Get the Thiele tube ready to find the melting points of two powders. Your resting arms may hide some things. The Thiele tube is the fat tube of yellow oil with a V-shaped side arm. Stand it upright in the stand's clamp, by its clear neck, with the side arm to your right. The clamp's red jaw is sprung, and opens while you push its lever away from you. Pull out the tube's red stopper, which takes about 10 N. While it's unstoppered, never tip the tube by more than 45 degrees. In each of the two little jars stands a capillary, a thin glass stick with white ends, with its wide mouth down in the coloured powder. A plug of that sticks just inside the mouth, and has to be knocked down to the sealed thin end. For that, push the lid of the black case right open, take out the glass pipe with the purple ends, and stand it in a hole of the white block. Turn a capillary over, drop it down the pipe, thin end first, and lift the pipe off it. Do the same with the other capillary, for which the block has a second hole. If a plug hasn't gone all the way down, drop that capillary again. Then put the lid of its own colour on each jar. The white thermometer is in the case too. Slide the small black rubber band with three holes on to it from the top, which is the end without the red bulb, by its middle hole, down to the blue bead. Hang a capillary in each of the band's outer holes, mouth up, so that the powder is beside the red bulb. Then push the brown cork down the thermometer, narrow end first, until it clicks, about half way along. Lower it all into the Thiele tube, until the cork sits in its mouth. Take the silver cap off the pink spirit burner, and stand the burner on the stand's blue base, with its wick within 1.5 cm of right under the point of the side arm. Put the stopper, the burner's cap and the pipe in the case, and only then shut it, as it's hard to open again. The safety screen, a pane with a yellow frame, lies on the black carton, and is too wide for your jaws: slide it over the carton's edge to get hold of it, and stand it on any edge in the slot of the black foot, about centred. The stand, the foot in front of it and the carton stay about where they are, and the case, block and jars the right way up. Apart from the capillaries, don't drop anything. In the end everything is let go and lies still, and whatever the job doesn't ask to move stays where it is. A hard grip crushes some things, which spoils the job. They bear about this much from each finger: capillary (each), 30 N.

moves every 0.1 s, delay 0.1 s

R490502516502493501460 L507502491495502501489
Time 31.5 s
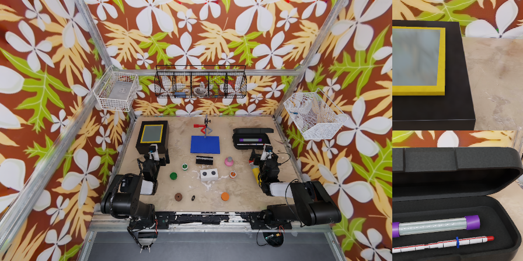C551 R596693373522518596598495479092 L445698374504517599600495497092

R480503533503485503460 L514504483490503503489
R481500550507485503460 L521504474486504504488
R487487559513488504460 L522510470482504505494
R489478559515490503460 L515522467476500506495
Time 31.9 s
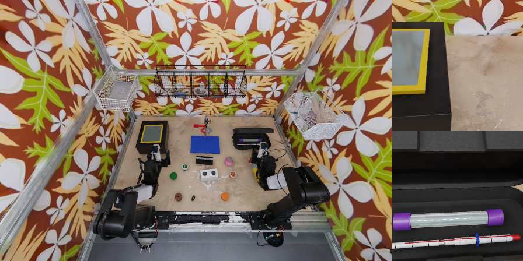C551 R592700385511523597599497489024 L452694368510521597599496490076

R490476555514491503476 L509528467472495506500
R492474550511493502494 L511525465471495505492
R494477547508495501500 L515522462470496504493
R497482542505497500500 L522523455467498503480
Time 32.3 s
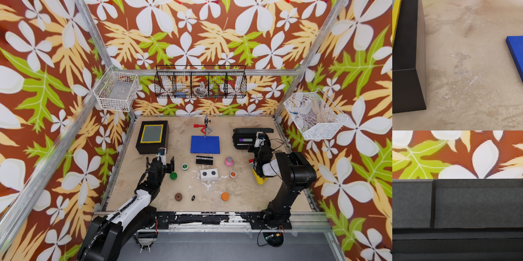C551 R590693404504511599600500496000 L461698356513546588599498487064

R499490538 L527524449465500502484
R501494535 L536526435459504505481
R501493534 L542527424454508509489
R501493530 L541526417451511515481
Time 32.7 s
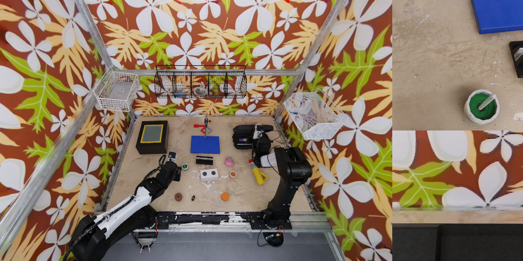C551 R590691414503510599600500497000 L477702341521571567597495475042

R501495525 L535524414452511518487
R501497521 L523520425460509520492
R502498521 L516513438468507520500
R502498521 L509507453475504516500
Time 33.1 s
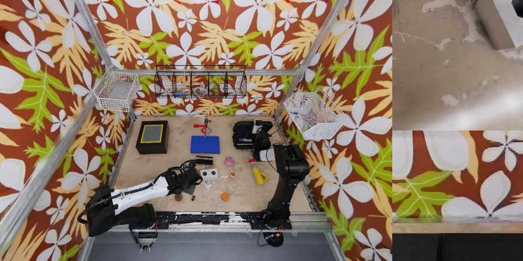C551 R590689421503510599600500497000 L491709318513595528591500459028

R502497521 L507504463479502512500
R502498515 L500500475486500508500
R501499509 L497499485491499505500
R502499505 L494497491495498503500
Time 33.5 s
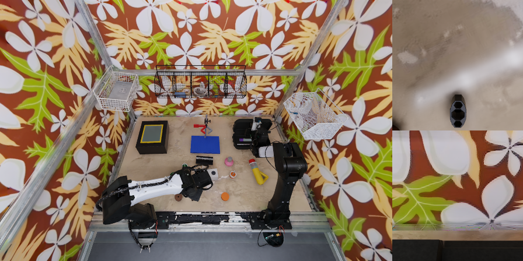C551 R590689425503511599600500497000 L494710310506599513590501456028

R502499504 L495497495497498503500
R502499504 L495496496498498502500
R502499504 L496496497
R501499503 L497497498
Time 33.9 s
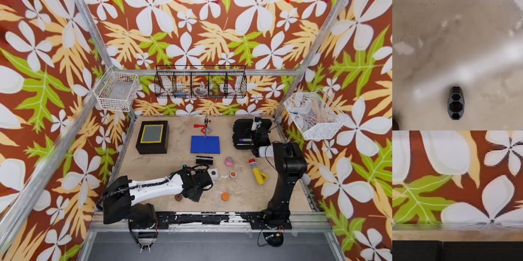C551 R590689426503511599600500497000 L493710309504599511590501457028

R501499502 L498498499
hold
hold
hold
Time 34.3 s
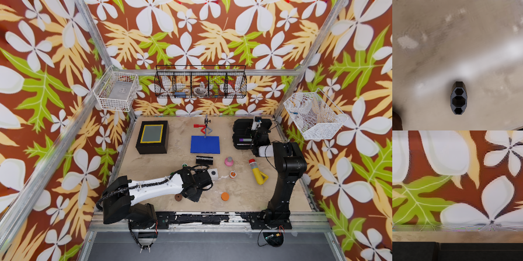C551 R590689426502511599600500497000 L493710308503599511591502458028

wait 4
R496500485500498498500 L500508499501501500500
R493501470500496496500 L500517498501502500500
R490500454497491490500 L498525496500503501500
R489488448497487485500 L495530496500503501500
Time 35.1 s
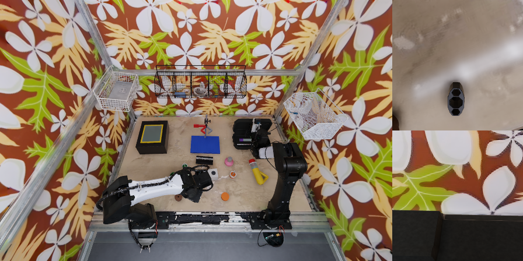C551 R589695419500517599600497501000 L493712308504599511590501457028

R492473455495484480514 L497531499
R495473461490483476509 L499529502
R495485467483483473507 L501528503
R494502468477483472500 L501527503
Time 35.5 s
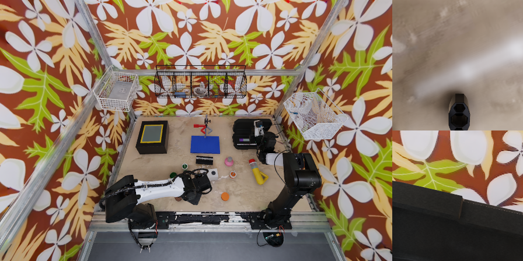C551 R588683408491520598596476514009 L493720307503599510590502456028

R493512472473482472506 L500520502
R495513474472482472506 L499514501
R496513475471482471511 L498509501
R496512474470482470508 L496508500
